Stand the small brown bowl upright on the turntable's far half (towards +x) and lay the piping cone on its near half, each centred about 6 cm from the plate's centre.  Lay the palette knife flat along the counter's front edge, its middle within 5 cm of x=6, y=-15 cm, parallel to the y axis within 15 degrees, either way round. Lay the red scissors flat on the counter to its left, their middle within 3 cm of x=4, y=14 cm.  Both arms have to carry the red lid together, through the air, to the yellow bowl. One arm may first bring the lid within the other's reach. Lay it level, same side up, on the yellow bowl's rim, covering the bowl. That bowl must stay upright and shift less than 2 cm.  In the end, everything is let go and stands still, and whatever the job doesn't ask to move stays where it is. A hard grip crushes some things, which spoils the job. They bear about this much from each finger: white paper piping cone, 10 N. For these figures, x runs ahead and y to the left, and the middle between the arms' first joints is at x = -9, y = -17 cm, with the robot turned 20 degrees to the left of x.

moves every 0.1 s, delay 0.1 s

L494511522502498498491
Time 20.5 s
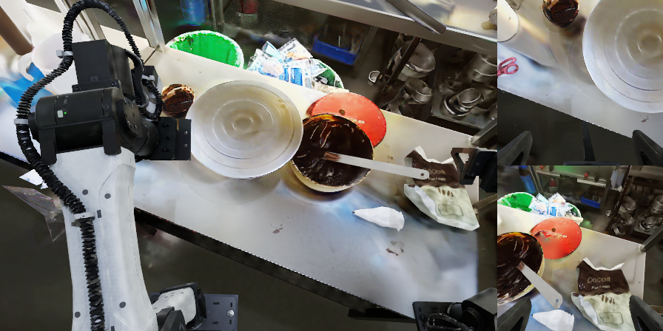C562 R613612325500557582600499501094 L462611324500589546600499500094

L488522545505496495491
L481536563505492493480
L478541572506489490484
L479537571507485488471
L480532569508482486479
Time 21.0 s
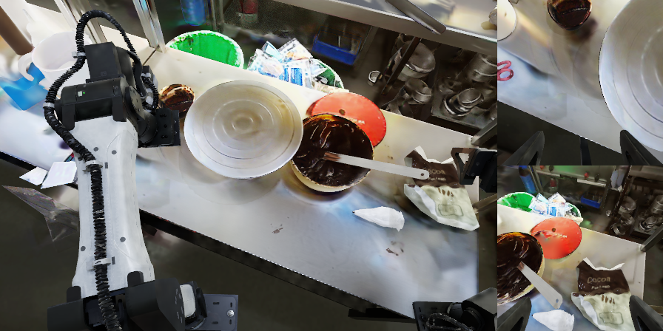C562 R613612325500557582600499501094 L455625339501590544599495509066

L480526570509485489483
L479522572510490492493
L479522573509494495494
L478521573509497496500
L478524570508498497500
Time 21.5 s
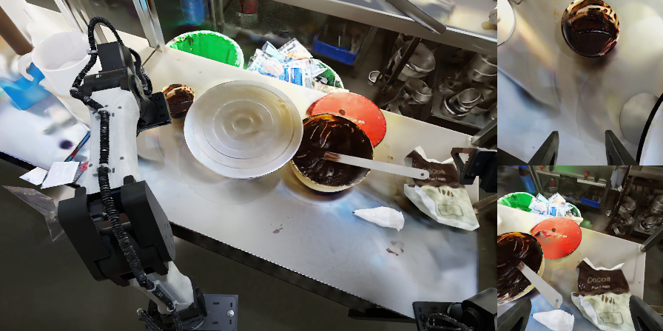C562 R613612325500557582600499501094 L446643363501589545596486524043

L478529566506499496500
L480532560503499496500
L482534556501499496500
L487523543501499497500
L492514530
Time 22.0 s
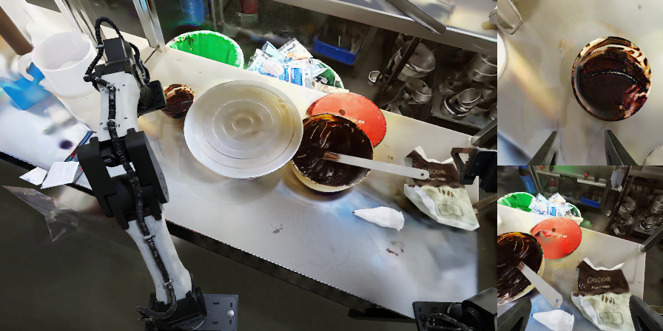C562 R613612325500557582600499501094 L435660388501588547595485526043

L496503516501500498500
L498497510
L500498504
L500502501
L501506499
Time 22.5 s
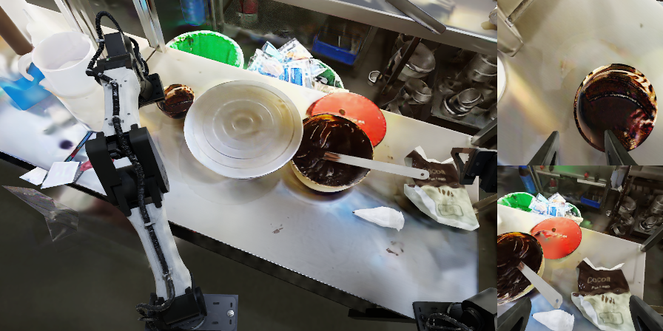C562 R613612325500557582600499501094 L433659393500587549596485526043

L501507499498500498500
L501506499
L501506499
L501505499
L501504499
hold
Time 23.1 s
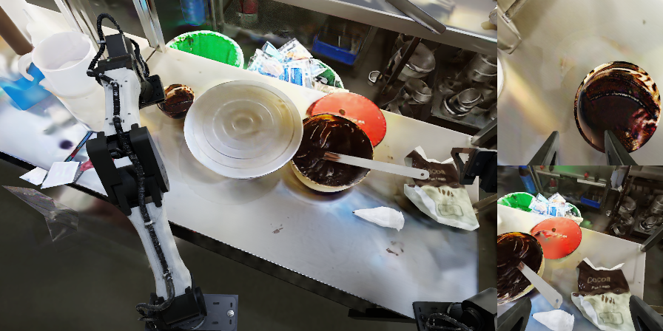C562 R613612325500557582600499501094 L434661393501588547595485526043

L500497501
L500497501
L500498501
hold
hold
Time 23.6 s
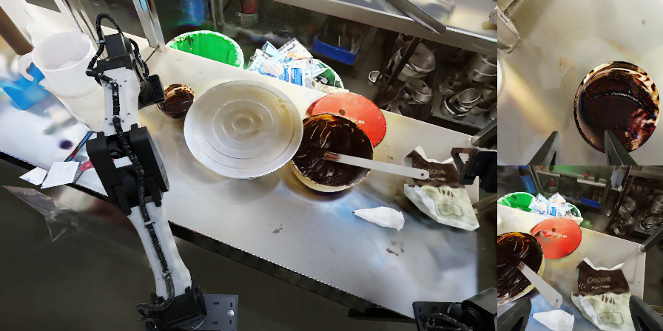C562 R613612325500557582600499501094 L434661393502588548595484526043

L496508510502501500500
L491516521505501501500
L494522524505500501500
L498522522504500502500
L501514520504500502500
L501507520505500503500
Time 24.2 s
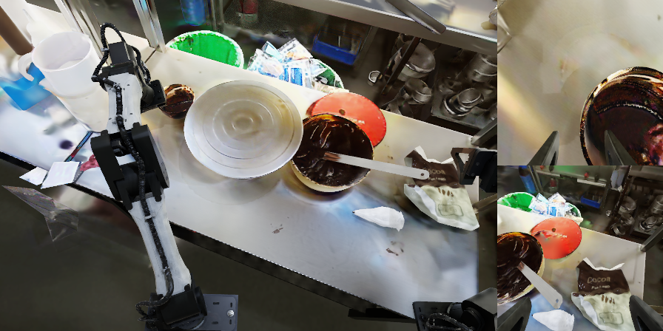C562 R613612325500557582600499501094 L432671396503589546595483527043

L500502518506500503500
L502501515505500503500
L501500508502500502495
L501501502500501502495
L501500501500501502494
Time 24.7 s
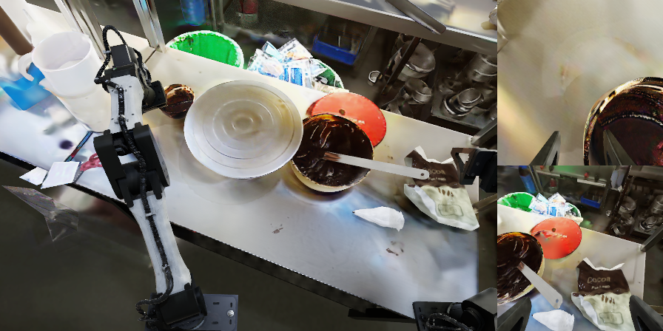C562 R613612325500557582600499501094 L431672399503588548595482527038

L502500500500501502494
L502500500500501501494
L502500500500501501494
L502500500500501501494
L503500500500501501494
